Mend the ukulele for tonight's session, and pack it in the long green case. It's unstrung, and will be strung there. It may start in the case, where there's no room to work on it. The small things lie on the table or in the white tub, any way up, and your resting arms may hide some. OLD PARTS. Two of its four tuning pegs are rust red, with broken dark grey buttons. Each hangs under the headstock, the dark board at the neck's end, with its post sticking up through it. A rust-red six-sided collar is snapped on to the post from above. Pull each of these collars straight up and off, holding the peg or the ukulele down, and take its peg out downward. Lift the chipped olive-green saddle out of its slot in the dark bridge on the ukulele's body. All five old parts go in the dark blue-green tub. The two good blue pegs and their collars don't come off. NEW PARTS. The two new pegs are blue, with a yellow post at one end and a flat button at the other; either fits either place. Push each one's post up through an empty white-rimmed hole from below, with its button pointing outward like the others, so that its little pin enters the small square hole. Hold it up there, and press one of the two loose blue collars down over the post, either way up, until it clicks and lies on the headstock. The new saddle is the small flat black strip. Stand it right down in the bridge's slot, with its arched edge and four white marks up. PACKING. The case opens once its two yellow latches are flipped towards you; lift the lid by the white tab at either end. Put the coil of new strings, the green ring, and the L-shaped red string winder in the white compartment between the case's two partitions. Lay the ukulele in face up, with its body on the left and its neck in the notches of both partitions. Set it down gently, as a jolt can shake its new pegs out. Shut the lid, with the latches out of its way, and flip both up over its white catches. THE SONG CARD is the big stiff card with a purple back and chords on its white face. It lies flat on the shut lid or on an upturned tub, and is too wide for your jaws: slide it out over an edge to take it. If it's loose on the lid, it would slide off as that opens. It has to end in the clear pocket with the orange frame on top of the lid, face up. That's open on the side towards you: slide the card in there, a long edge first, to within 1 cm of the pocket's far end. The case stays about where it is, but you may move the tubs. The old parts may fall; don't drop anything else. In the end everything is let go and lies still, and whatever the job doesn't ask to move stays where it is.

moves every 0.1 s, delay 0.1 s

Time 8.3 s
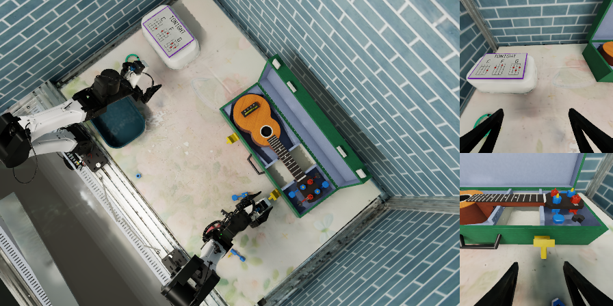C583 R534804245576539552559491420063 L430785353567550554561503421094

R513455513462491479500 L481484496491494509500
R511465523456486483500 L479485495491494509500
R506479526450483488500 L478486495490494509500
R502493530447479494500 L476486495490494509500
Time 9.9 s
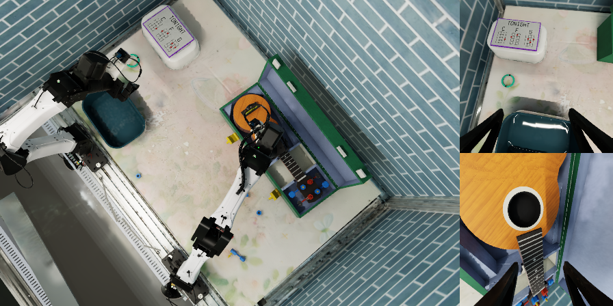C583 R545793293546584528569446548063 L414770347542581541570499429094

R492502490493498502500 L494494502500497501500
R494501492495498501500 L495494502
R494500493496499501500 L496493502
R495501494496499501500 L497494502
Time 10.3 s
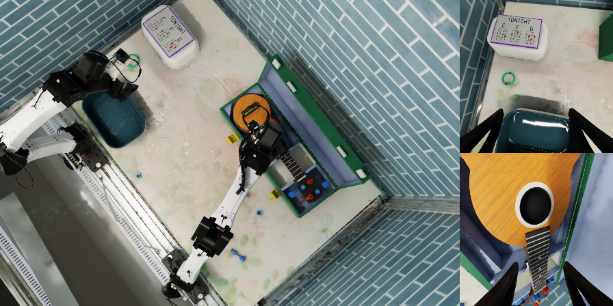C583 R544794292545586526568449552063 L413770346541582540571499430094

R497500495 L498495502
R499499496 L498498501
R501498498
R502497500
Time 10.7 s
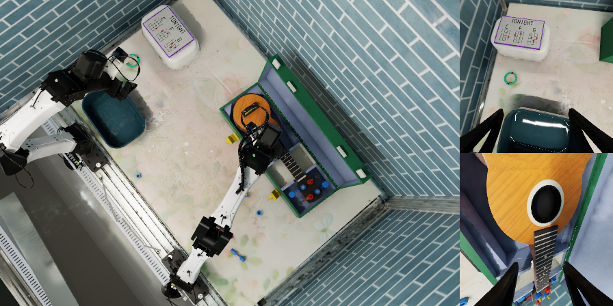C583 R542795291543587524569451554063 L412769347540582541572500431094

R502497500
R502497500
R502498500
hold
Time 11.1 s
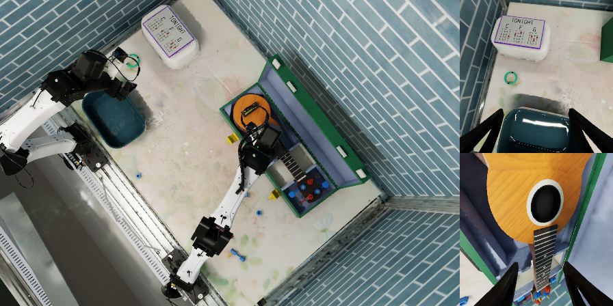C583 R542794291543587523569451554063 L412769347540582541572500431094

hold
R504506503
R507514505
R507514505
R509519506
R510520506
R511519507
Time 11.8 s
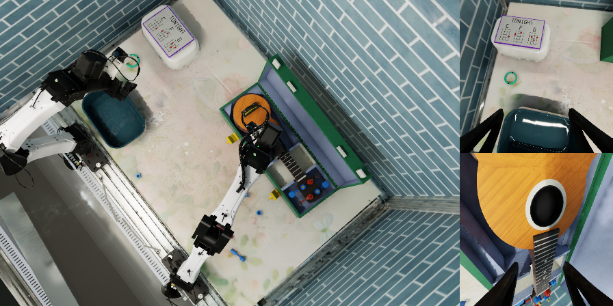C583 R543797292544587523568451554063 L412769347540582541572500431094

R508515506
R508514505
R508513504502500500500
R509514504
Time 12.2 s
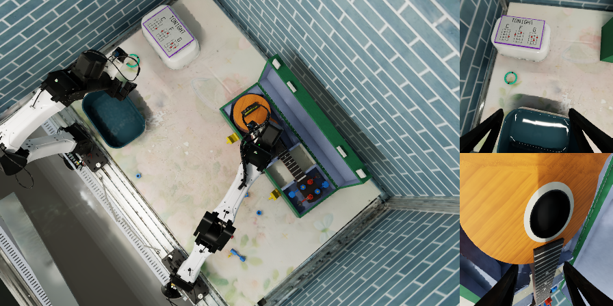C583 R544800293544587523568451555063 L412769347540582541572500431094

R509516504
R508519503
R506519503
R504515502
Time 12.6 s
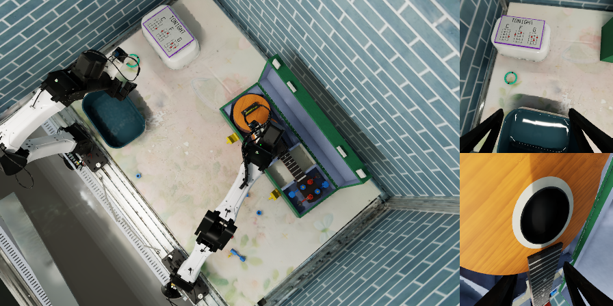C583 R546802294544586524568450554063 L412769347540582541572500431094

R504509502
R504507502
R503507502
R503507501
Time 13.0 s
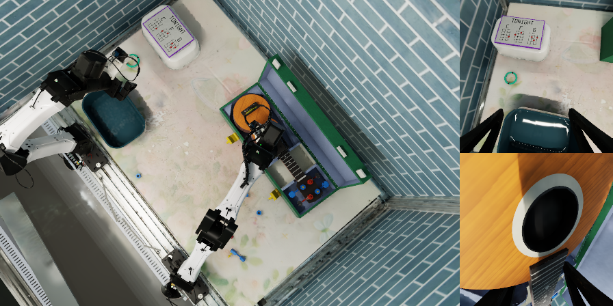C583 R546803294544586524567450554063 L412769347540582541572500431094

R502507501
R501507501
R499506501
R499503501
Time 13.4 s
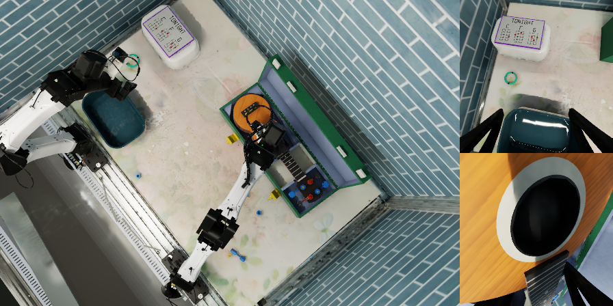C583 R547805294544586524568450554063 L412769347540582541572500431094

hold
hold
hold
R499500500500500500460
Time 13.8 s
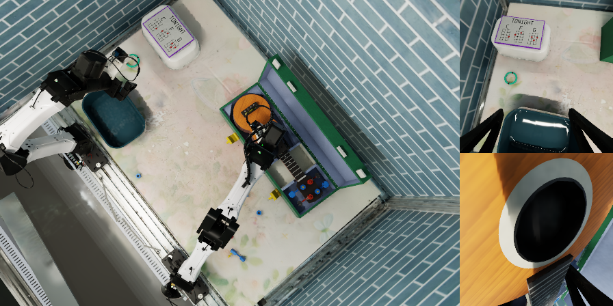C583 R547805295544586525568450554063 L412769347540582541572500431094

R500500499500500500460
R500499500501500499460
R500499500501501500460
R500499500501501500460
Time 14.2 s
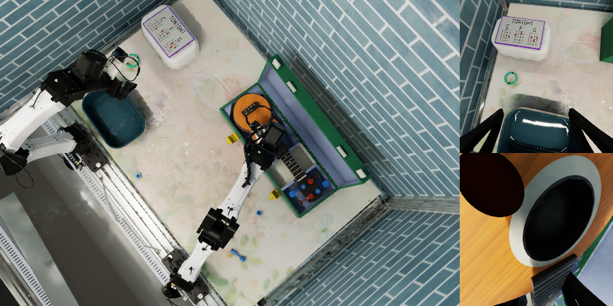C583 R547805294543587524568451555048 L412769347540582542572500431094

R500495500
R500490500
R500485500
R500479500
R500472500
R502465503
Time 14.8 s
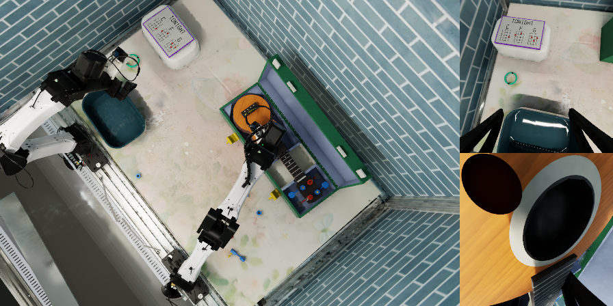C583 R546805293542588523568453556048 L412769347540582542572500431094

R503458504503501498490
R503456505504500497490
R502456503504500498490
R501459501503501498490
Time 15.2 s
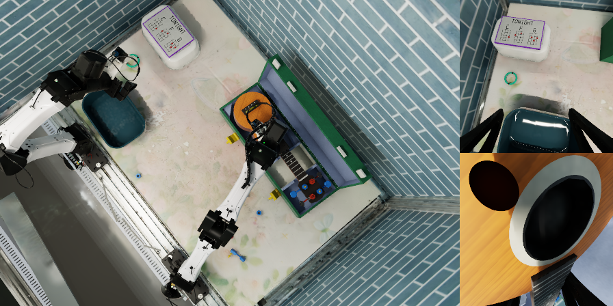C583 R547798294542588523568452555048 L412769347540582542572500431094

R501467501
R501475501
R501483499
R501485500
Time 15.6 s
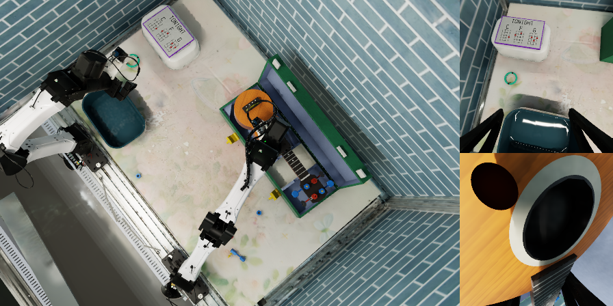C583 R547792294542588523568452555048 L412769347540582542572500431094

R503484502503501498490
R504481503504501497490
R504482504504501497490
R502487502503501498490
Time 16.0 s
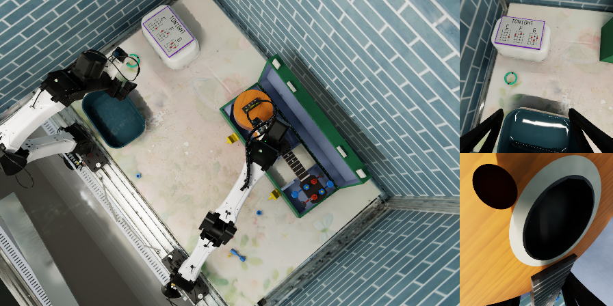C583 R547791294542588523568453555048 L412769347540582542572500431094

R502491501
R501494500
R501495500
R501497500
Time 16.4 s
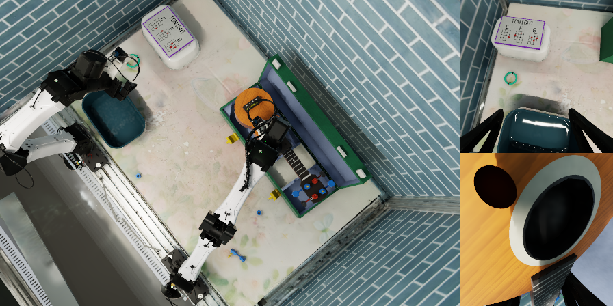C583 R547789295543587524568451554048 L412769347540582542572500431094

R501498499
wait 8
R500498501
R500497501
R500496501
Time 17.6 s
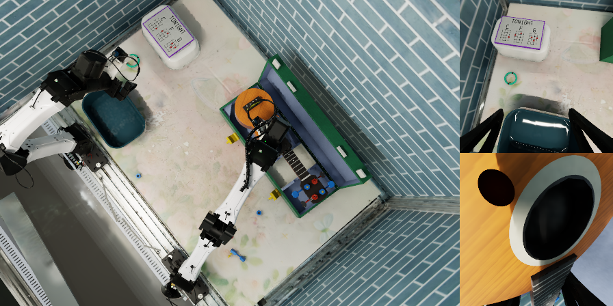C583 R547790294543587524568451554048 L412769347540582542572500431094

R500497501
R500497500
R500497500
R500497500
R500496500
R500496500
R489489502
R477482504501502500490
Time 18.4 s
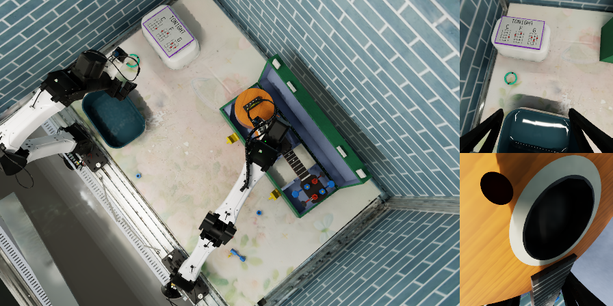C583 R547789294544587524568451554048 L412769347540582542572500431094

R461477505500503500490
R448475507500503501490
R440476508500504501490
R440479506500505501490
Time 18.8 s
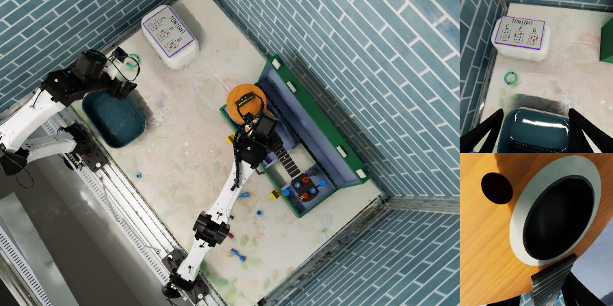C583 R537784297545586524569450552048 L412769347540582542572500431094

R442486502499507500490
R444493499498508500490
R444501497498509500490
R444510496497509501490
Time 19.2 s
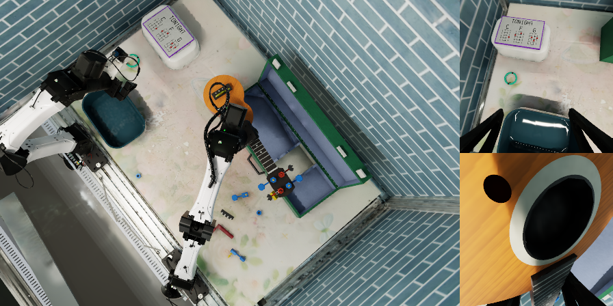C583 R517777301545586525571449549048 L412769347540582542572500431094

R444518494496510501490
R446522495496511500490
R448526493496512499490
R449527491496513499490
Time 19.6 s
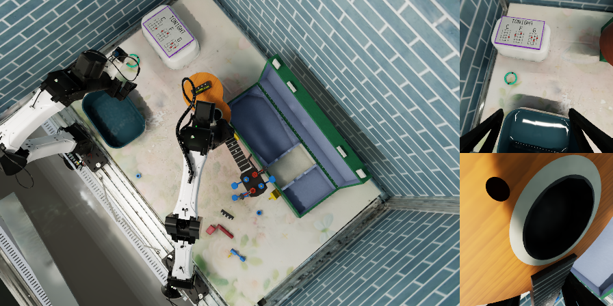C583 R498780302545587522575450544048 L412769347540582542572500431094

R452532489495515499490
R454536488495517498490
R458545487494519498490
R460556486492521497490
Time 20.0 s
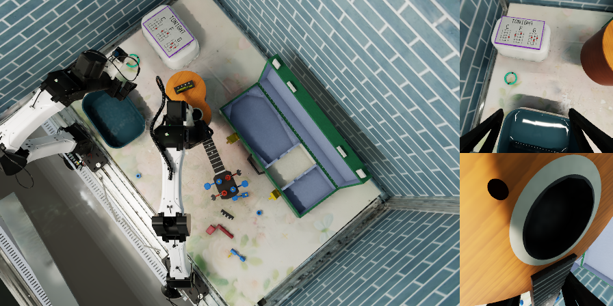C583 R480783301545587521580450533048 L412769347540582542572500431094

R465563484490521497490
R469561483489521496490
R478549483491518496490
R485537485492515496490
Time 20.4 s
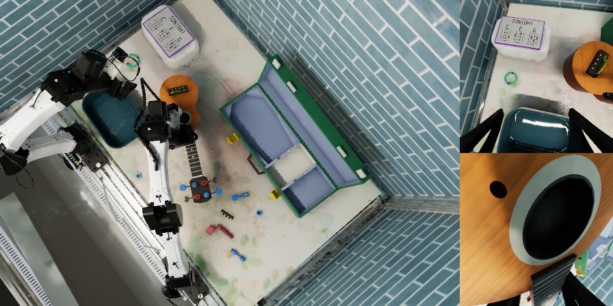C583 R466797300546588511586453519048 L412769347540582542572500431094

R495526485492510495490
R500522486491506495490
R503522485490503495490
R503522485489501495490
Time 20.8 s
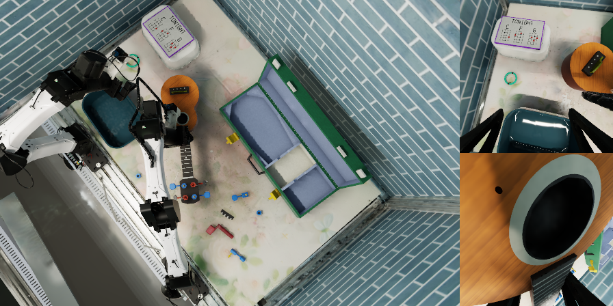C583 R463799299547588508588453509048 L412769347540582542572500431094

R503522486488500495490
R503522486488500495490
R503520487489499495490
R503515489491499496490
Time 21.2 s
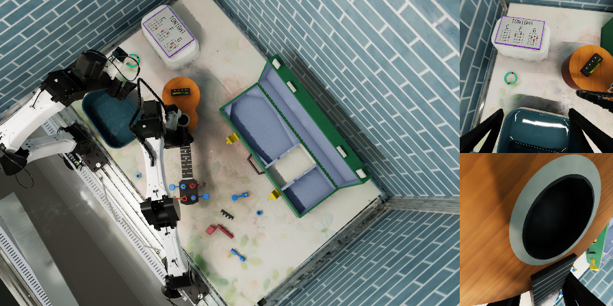C583 R463802298548588504587452509048 L412769347540582542572500431094

R503506492495499497490
R503501496497500498490
R503500498
R502500499
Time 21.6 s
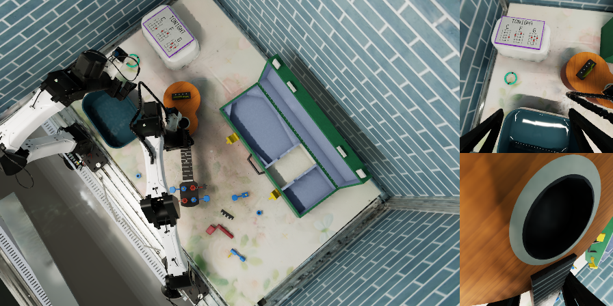C583 R463805296550587500586451513047 L412769347540582542572500431094

hold
hold
hold
hold
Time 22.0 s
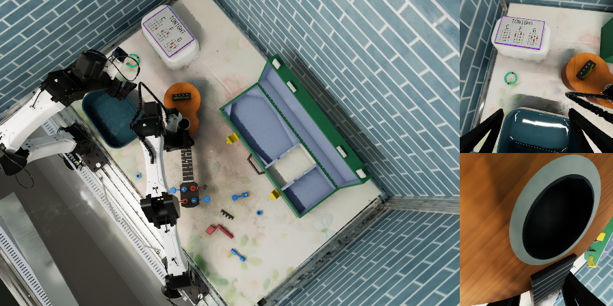C583 R464805296550587499586450513047 L412769347540582542572500431094

hold
hold
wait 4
R500505500501499501490
R499509499
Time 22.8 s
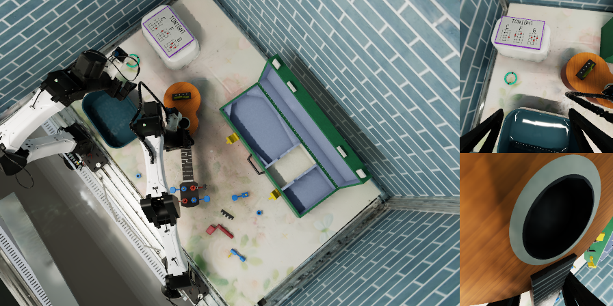C583 R464805296550587499586450513047 L412769347540582542572500431094

R499509498
R498499502503498502490
R498495503504498502490
R499495500503498502490
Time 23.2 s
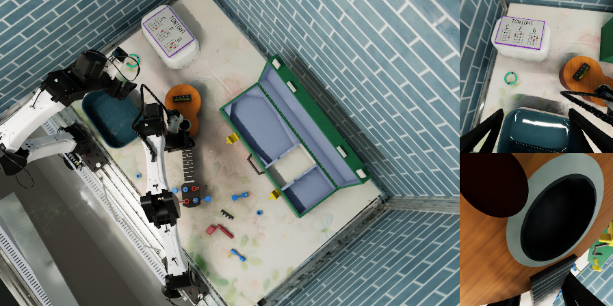C583 R464811295550586498586450513047 L412769347540582542572500431094

R498497500503498502490
R499499500502498502490
R498500500
hold
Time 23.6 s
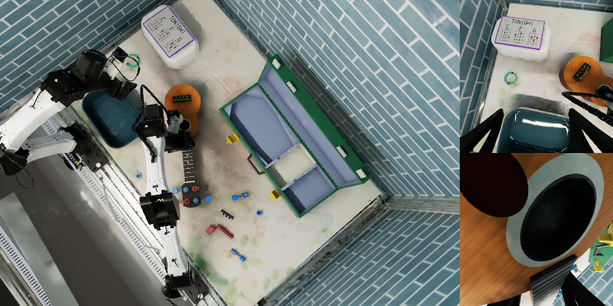C583 R464811295550586499586450513047 L412769347540582542572500431094

R498500499
hold
hold
R498500499
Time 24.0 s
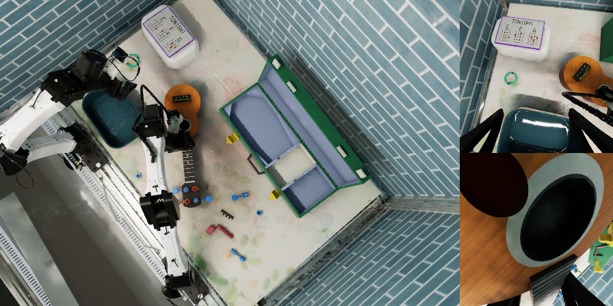C583 R464811295550586500586450513047 L412769347540582542572500431094

R498500499
R498500499
R498500499
R498499499
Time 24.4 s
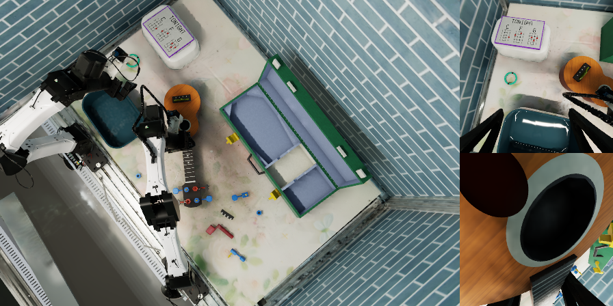C583 R464811295550587501586450513047 L412769347540582542572500431094

R498499499
R498500499
R498499499
R498499499
R498499499
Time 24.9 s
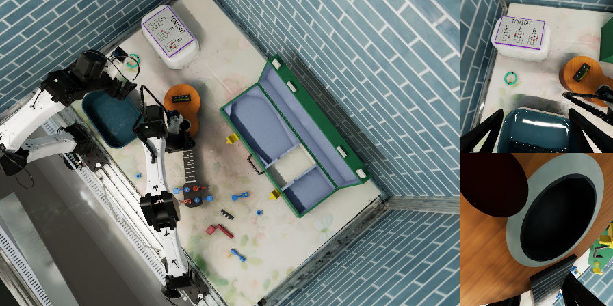C583 R464811295550587501586450514047 L412769347540582542572500431094

R498499499
hold
hold
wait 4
R499499500500500500515 L501501497496496497460
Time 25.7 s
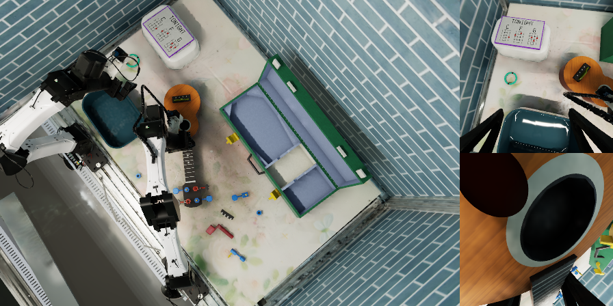C583 R464811295549587501586451514047 L412769347540582542572500431094

R499499500500500500515 L501501494492491494460
R499499500500500500514 L502502491487486490460
L502503488484482488471
L502503485480479487481
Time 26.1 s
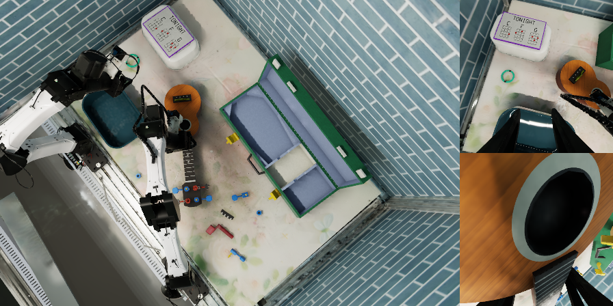C583 R464811295549587501587452514061 L413769346542582540577491437039

L502504483478477486495
R496491501502500499500 L502504481476477486500
R492483501503500499500 L502503481475476486500
R489475501504500500500 L502503480474477488500
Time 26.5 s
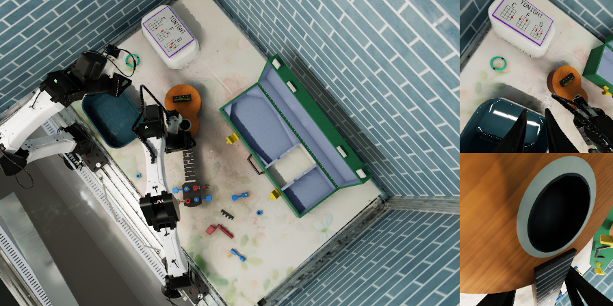C583 R463810296548587501587452514061 L414769343545583534586470459028

R488471501505501500500 L502502479474478489500
R489471499504501499500 L503502478475480491500
R489473498503501499500 L503502477476482492500
R494480496503500501500 L504504475480485494500
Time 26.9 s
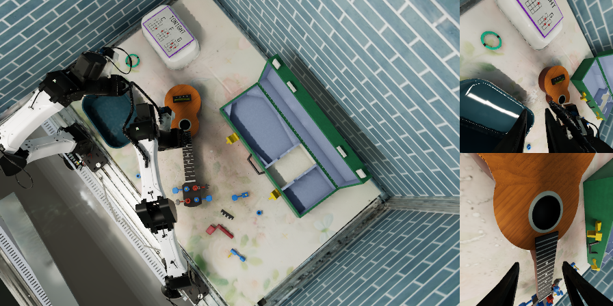C583 R458801297547588508587452511061 L415770339548584526588454486028

R500486495504498502500 L504505472483488496500
R507493494505496504500 L505506469487492498500
R509495500509493506500 L504509468490495500500
R510497507513490507500 L502514467493498502500
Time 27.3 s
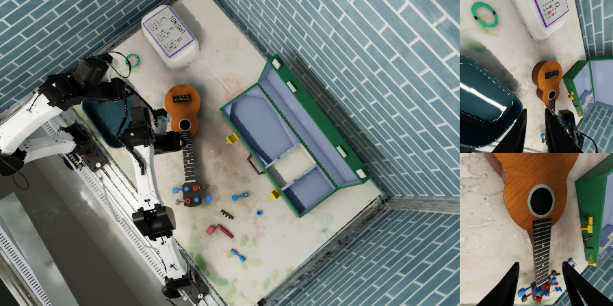C583 R456794293545588511588453512061 L417768333552583521585447501028

R512499513516489507500 L501519467495500505500
R512501516517488506500 L500519469499502505500
R510502519517487505500 L501518471502503505500
R509502520516487504500 L501518473504505505500
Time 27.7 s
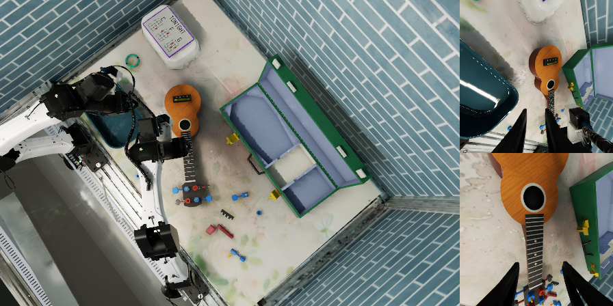C583 R460792291538589525589457515061 L420770322553583517585447498028

R509501520515487503500 L503517474506507504500
R509500519514487503500 L504517476508508503500
R510500517513487502500 L505516476509510503500
R509500516511488502500 L506515477511510501500
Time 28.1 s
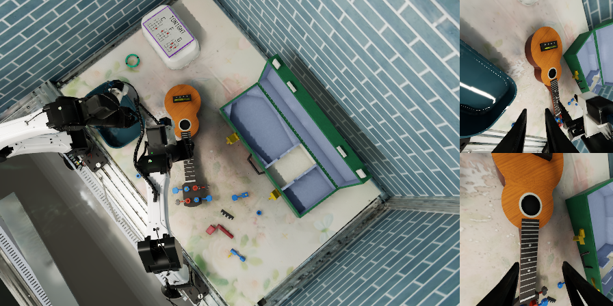C583 R464791293532587539589459520061 L422773312554583515584448484028

R509501515510488502500 L508514478511511500500
R508503515507489502500 L508514478512512500500
R508505512505489502500 L509513479512512499500
R507507511503490502500 L510512478513512498500
